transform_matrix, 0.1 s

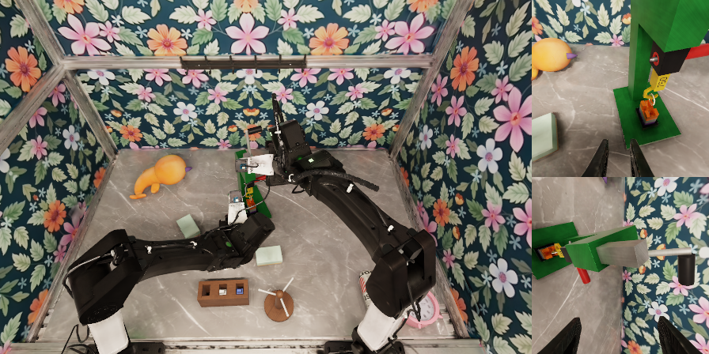R 426 -72 286, 70 31 -65, 68 1 73, 68. L 352 29 142, 90 15 -42, 15 -99 -5, 20. Camera -125 -60 885, 64 0 -77, -1 -100 -1
right matrix: -0.237 0.678 0.696 0.426 0.950 0.011 0.313 -0.072 0.204 0.735 -0.647 0.286; gripper: 0.068
left matrix: 0.418 0.145 0.897 0.352 0.019 -0.988 0.151 0.029 0.908 -0.046 -0.416 0.142; gripper: 0.020

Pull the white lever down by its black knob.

right matrix: -0.521 0.380 0.764 0.482 0.848 0.125 0.516 -0.053 0.100 0.917 -0.387 0.327; gripper: 0.069
left matrix: 0.262 0.335 0.905 0.384 0.076 -0.942 0.327 -0.006 0.962 -0.017 -0.272 0.112; gripper: 0.019
